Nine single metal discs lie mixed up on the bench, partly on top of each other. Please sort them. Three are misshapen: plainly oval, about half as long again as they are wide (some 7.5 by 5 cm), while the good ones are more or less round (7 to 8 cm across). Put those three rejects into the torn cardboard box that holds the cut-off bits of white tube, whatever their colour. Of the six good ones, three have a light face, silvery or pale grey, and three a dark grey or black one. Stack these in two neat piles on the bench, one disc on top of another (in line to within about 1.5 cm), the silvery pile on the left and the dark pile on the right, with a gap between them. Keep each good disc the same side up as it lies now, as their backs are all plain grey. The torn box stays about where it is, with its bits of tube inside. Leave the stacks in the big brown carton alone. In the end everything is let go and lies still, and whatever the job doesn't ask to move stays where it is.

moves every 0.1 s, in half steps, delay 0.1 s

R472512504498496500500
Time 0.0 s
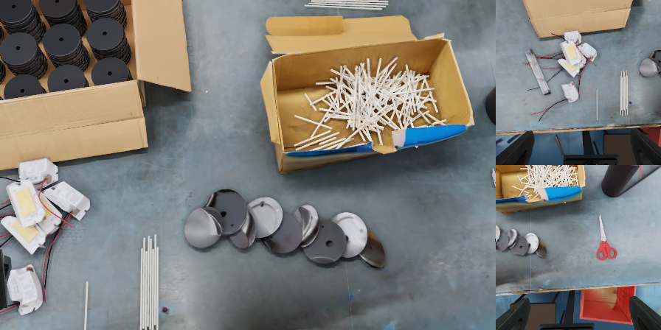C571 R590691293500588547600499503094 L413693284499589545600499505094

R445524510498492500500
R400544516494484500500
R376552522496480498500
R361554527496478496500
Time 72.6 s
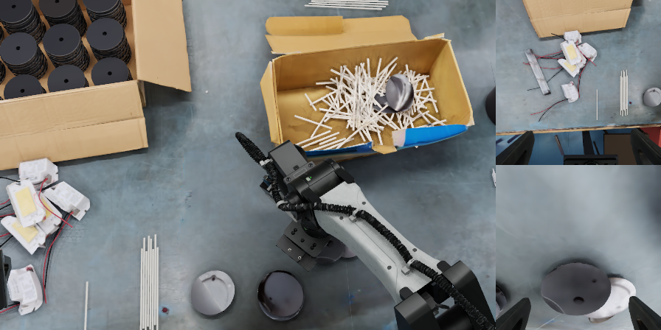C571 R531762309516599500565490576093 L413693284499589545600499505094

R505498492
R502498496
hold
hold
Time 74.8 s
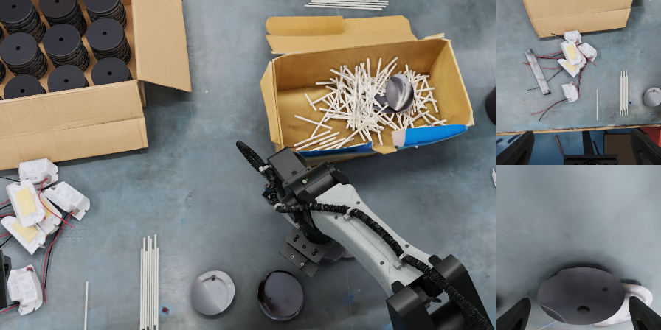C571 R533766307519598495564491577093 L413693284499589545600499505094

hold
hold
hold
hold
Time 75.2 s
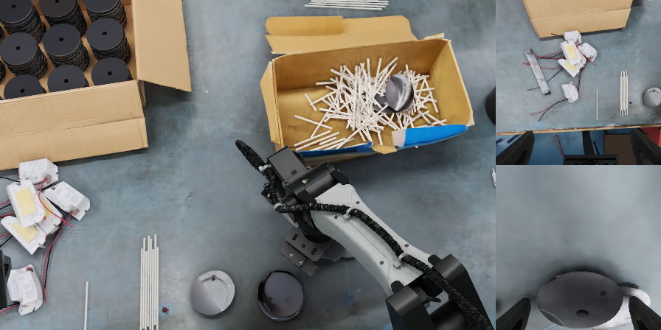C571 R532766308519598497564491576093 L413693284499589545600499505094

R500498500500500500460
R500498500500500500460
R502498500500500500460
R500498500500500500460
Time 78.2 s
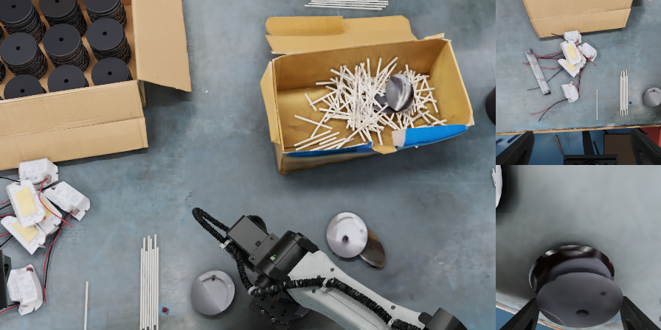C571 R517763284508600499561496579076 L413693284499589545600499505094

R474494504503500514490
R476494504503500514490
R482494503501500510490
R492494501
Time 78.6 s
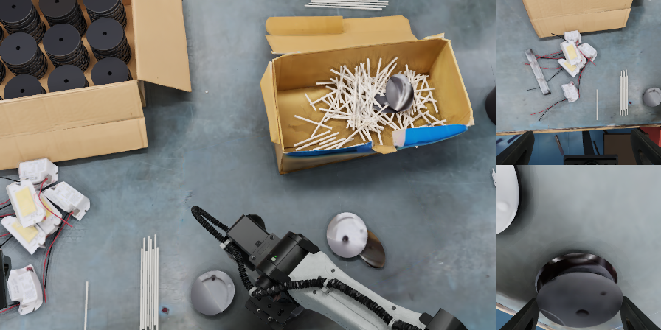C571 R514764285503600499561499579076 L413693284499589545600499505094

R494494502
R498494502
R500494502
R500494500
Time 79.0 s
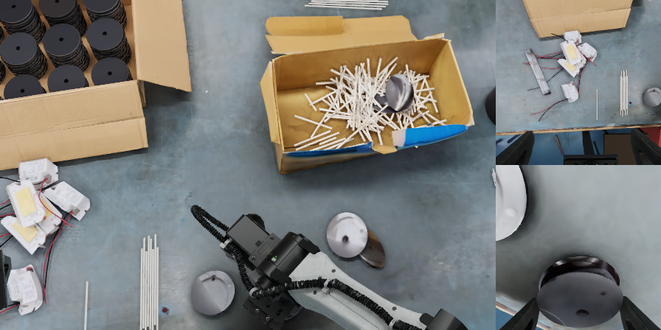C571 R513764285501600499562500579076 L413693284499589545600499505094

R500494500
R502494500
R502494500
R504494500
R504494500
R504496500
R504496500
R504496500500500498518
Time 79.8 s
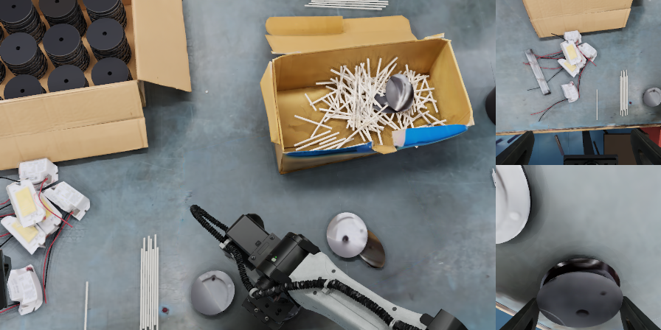C571 R513763285501600499561500579076 L413693284499589545600499505094

R502496502502500498518
R502496502502500498516
R502496500
R502498502
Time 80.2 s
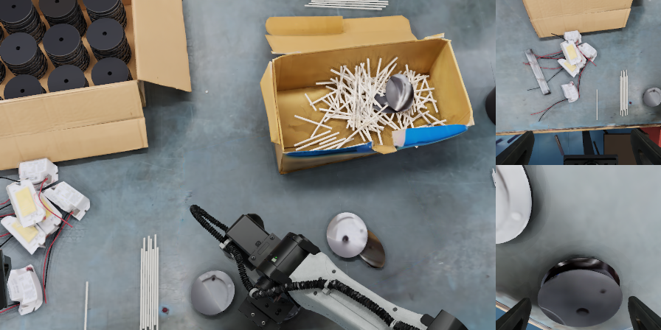C571 R513763285500600499561500579092 L413693284499589545600499505094

R502498500
R502482500
R502464500
R504452500
R510448497
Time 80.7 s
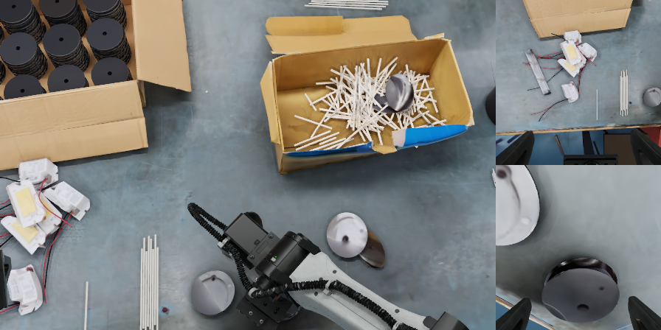C571 R511760286499600501561500579092 L413693284499589545600499505094

R537458511495498492500
R564468527493496487500
R596484554492492481500
R624494578490490477500
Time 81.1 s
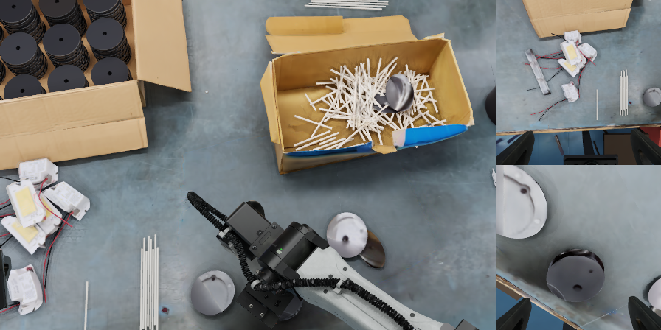C571 R513753289498600502561500580092 L413693284499589545600499505094

R631502587490486475500
R628514581488482473500
R611544561484480471500
R601566546480480472500
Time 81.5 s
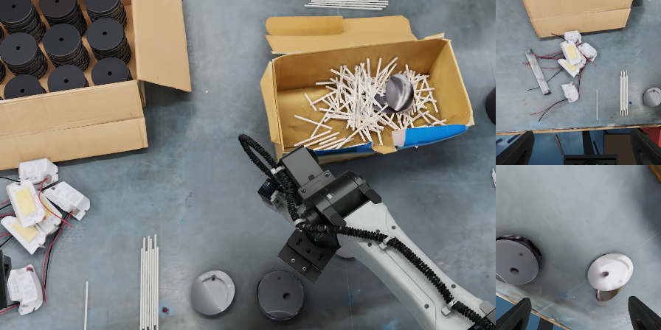C571 R530747306503600505560494579092 L413693284499589545600499505094

R576580524480482474500
R555584513482486480500
R536576503485490485500
R524572498489492489500
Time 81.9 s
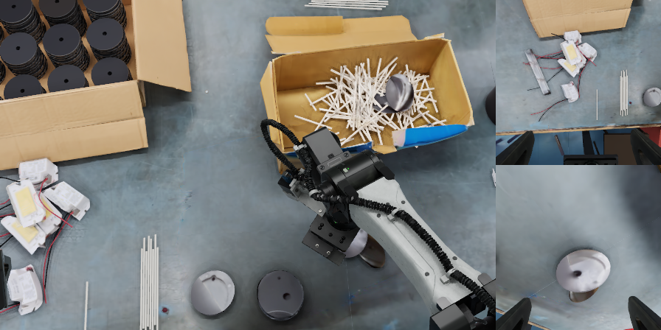C571 R539753311510599501555493583092 L413693284499589545600499505094

R522564496489496491500
R525558494489496491500
R525554494489498489500
R525552490487498489500
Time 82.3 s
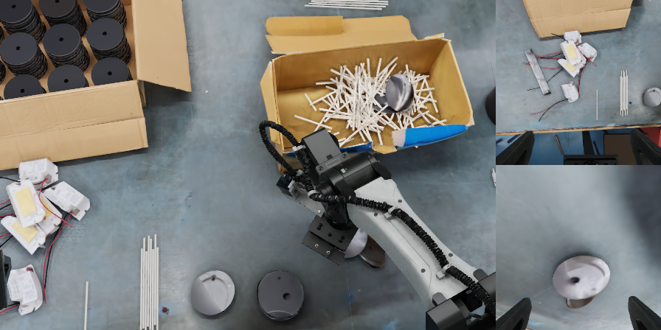C571 R538755312510599502554492584092 L413693284499589545600499505094

R527552488487498489500
R525552488487498489500
R523546490487500491500
R514528495492500495500
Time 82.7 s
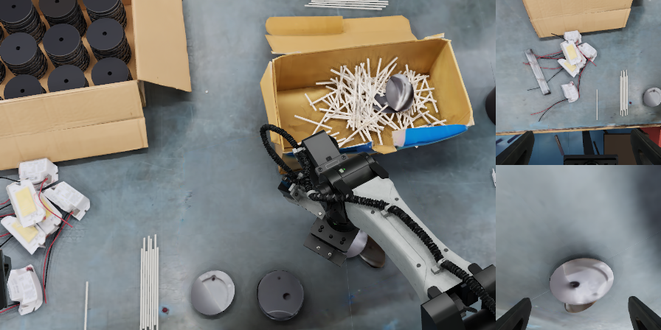C571 R540760311513599499553494585092 L413693284499589545600499505094

R506508498
hold
R498496500
R498494500
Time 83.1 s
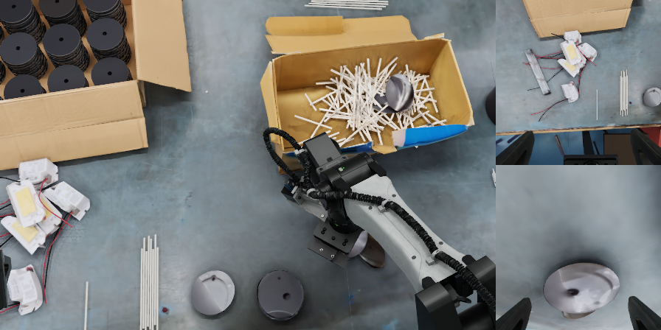C571 R542763311515599496553495585092 L413693284499589545600499505094

R498494500
R498496500
R498496500
R498496500
R498496500
R498496500
R500496500
R502504500502500498500
R504512500
R504516500
R504516504
R502514506
R504514504
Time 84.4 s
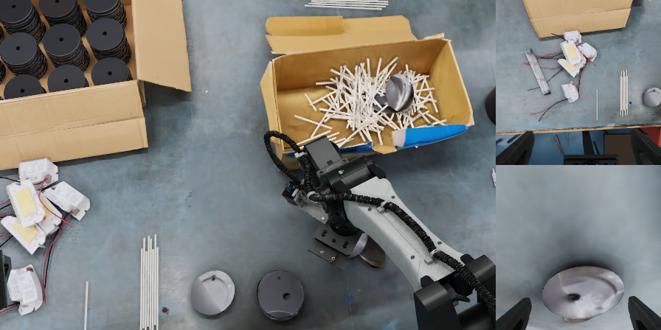C571 R542764310515599497553495585092 L413693284499589545600499505094

R504512502
R504510502
R504506504
R504506504
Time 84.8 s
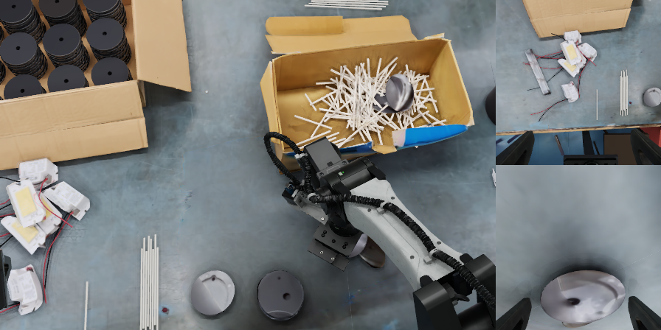C571 R542765310515599497553494585092 L413693284499589545600499505094

R504506502
R504506502
R504504502
R504504500
R502504500
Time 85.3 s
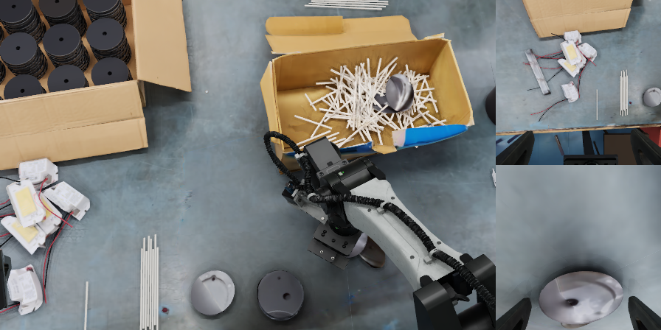C571 R542765311515599498553494585092 L413693284499589545600499505094

R502504500
R502504498
R500504498
R500504498
R500504498
R500504498
R500504498
R500508498
R500510498
R500508500
R500504500
hold
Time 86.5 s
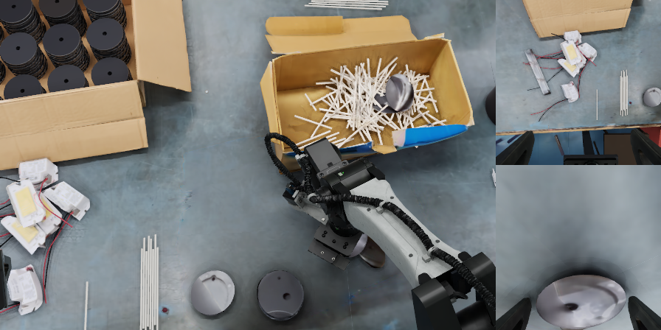C571 R543767311516599497553494585092 L413693284499589545600499505094

hold
R500500500500500500460
R500500500500500500460
R500498500500500500460
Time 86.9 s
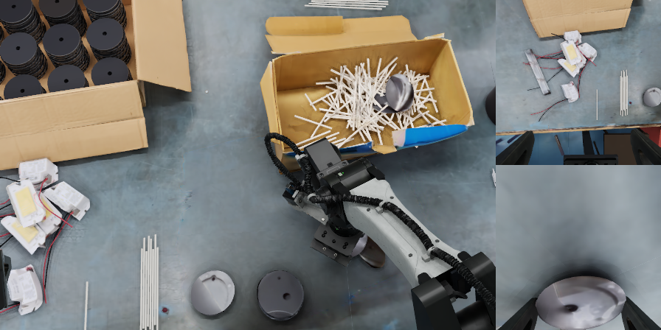C571 R543767311516599497553494585077 L413693284499589545600499505094

R500498500500500500460
R500500500500500500460
R500478500
R500458500
R500442500
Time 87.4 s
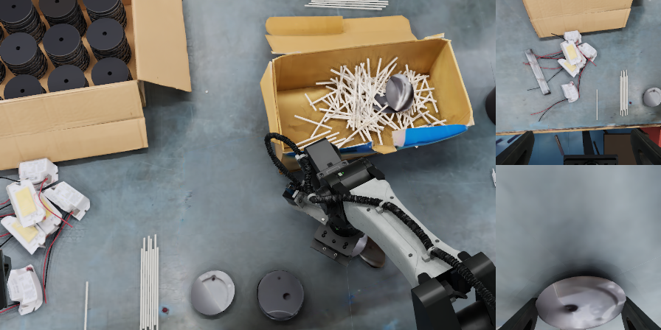C571 R543767311516599497553494585077 L413693284499589545600499505094

R500426502
R467420487
R436420471502500504490
R392434447503502508490
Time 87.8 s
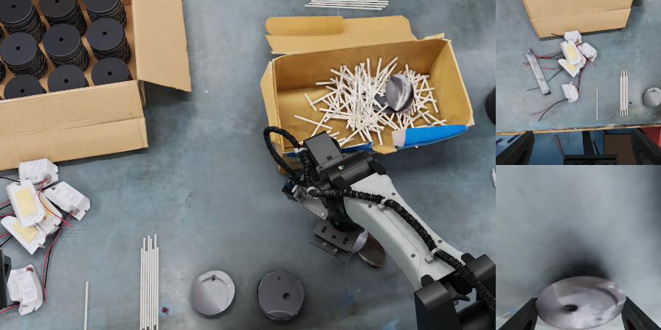C571 R542762311516599497553494585077 L413693284499589545600499505094

R353446428503502512490
R336456418503504516490
R332462420501510518490
R338474423499514518490
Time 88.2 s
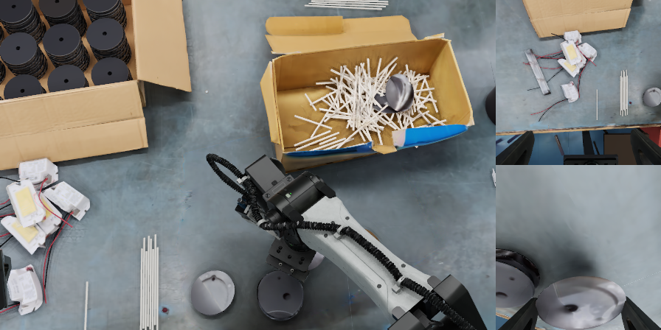C571 R520757302512599501548493587077 L413693284499589545600499505094

R344486423495516516490
R362498422493514513490
R375502428493514511490
R407516440493514509490
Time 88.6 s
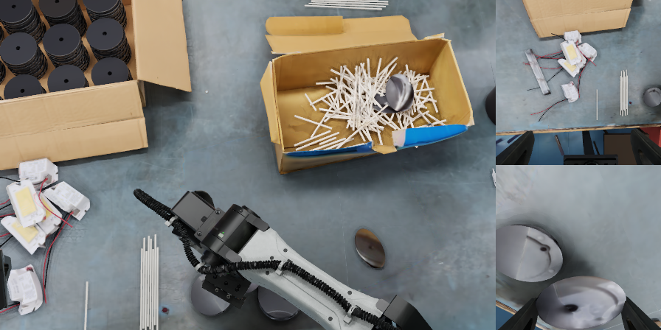C571 R495757293505600504549495587077 L413693284499589545600499505094

R432530454493512507490
R460532471494510503490
R471528486496510506490
R473514492497508508490
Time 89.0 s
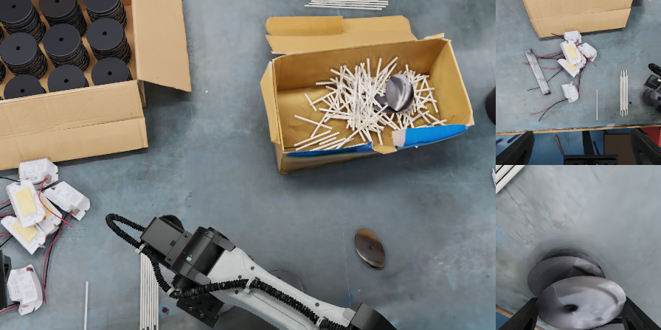C571 R487762287505600501552496586077 L413693284499589545600499505094

R473500492499506510490
R477496490497504510490
R479496488497504508490
R481496486497504508490
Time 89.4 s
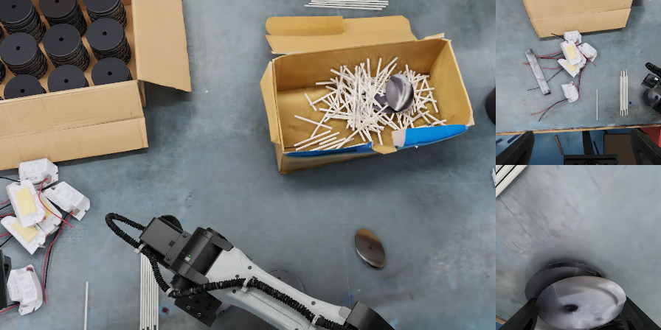C571 R486764288504600502553496585077 L413693284499589545600499505094

R483496487498504506490
R485496487498502506490
R489496489
R493496493
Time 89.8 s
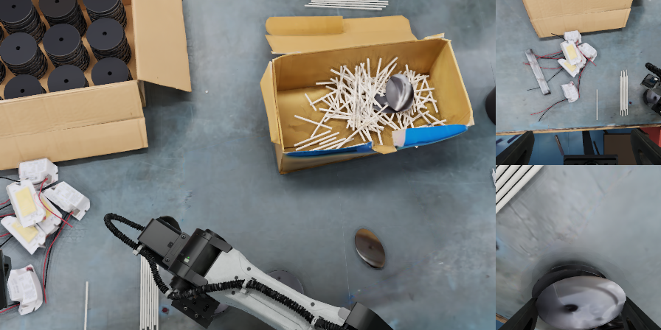C571 R485764287502600501554498584077 L413693284499589545600499505094

R496496498
hold
hold
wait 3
R500498502500500500518
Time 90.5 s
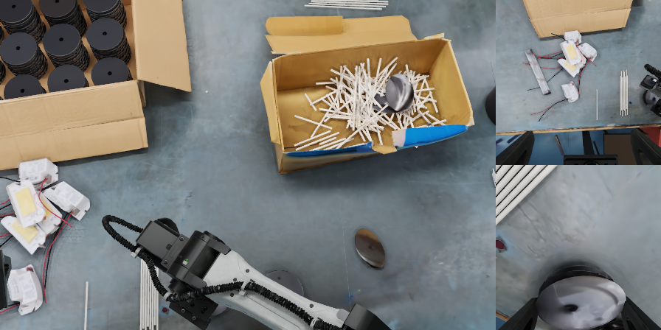C571 R484764286501600500555499584077 L413693284499589545600499505094

R500498500500500500518
R500498502500500500516
hold
hold
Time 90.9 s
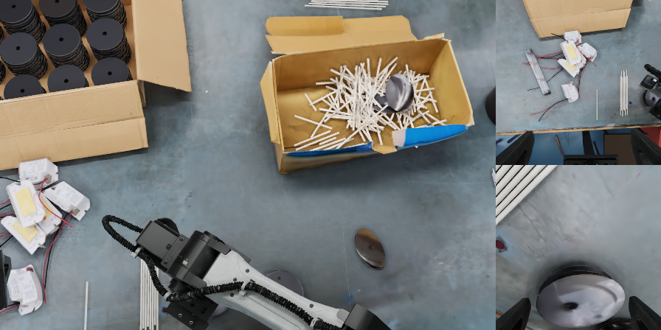C571 R484764286501600500555499584093 L413693284499589545600499505094

hold
R500480500
R500462500
R502450500
R506444498
R544450504500504500500
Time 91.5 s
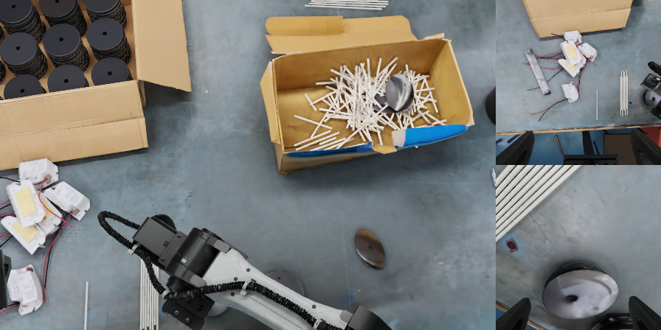C571 R482760287499600501555499584093 L413693284499589545600499505094

R577452510502510504500
R623460522509520511500
R638458551520530526500
R639462570529536535469
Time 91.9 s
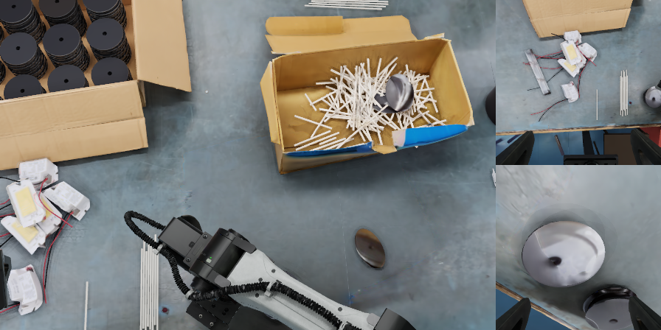C571 R497757285502600499559499580093 L413693284499589545600499505094

R628468579537538539469
R620476578543538540484
R620478576545538538500
R620478576545536534500
